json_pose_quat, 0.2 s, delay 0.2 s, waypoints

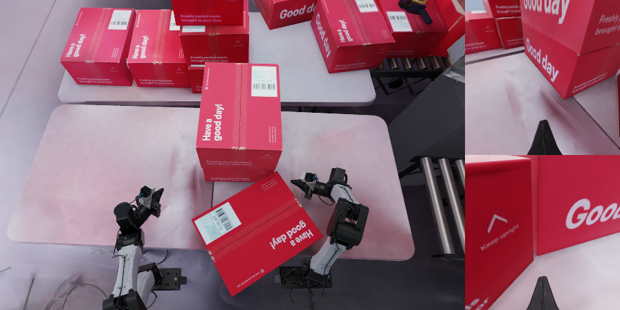R 387 -283 92, 38 87 -30, 92 -39 3, 0. L 318 274 192, 83 -48 -28, -49 -87 1, 0. Camera -17 0 1248, 42 -1 -91, -1 -100 1
{"right": {"position": [0.387, -0.283, 0.092], "rotation": [0.315, -0.667, -0.454, -0.500], "gripper": 0.000}, "left": {"position": [0.318, 0.274, 0.192], "rotation": [0.159, 0.775, -0.200, 0.578], "gripper": 0.000}}

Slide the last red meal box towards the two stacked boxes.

{"right": {"position": [0.381, -0.255, 0.094], "rotation": [0.405, -0.596, -0.430, -0.544]}, "left": {"position": [0.318, 0.273, 0.191], "rotation": [0.159, 0.774, -0.203, 0.578]}}
